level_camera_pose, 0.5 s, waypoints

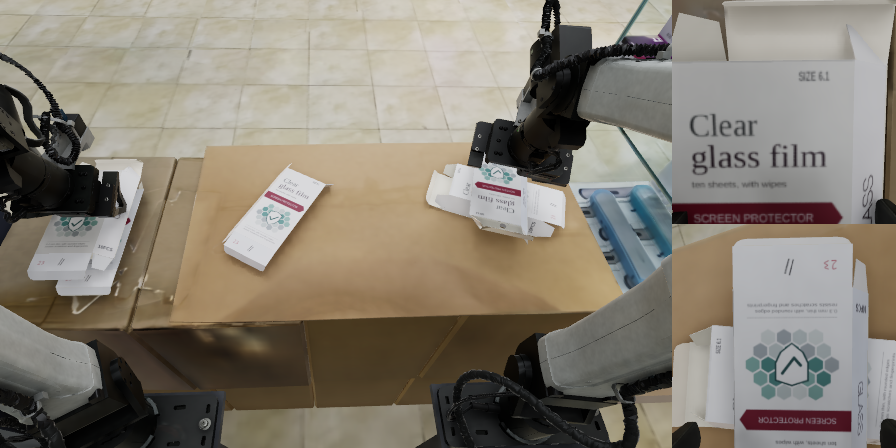R 280 457 439, 8 91 41, 97 3 -26, 94. L -373 487 375, -2 93 37, 100 0 3, 90. Camera 550, 1 82 58, 100 -2 0
R570614360508591541597503474094 L407622344498593537600500503090

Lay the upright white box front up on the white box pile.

R572620358510592537596501473094 L406626342499594535600499504085
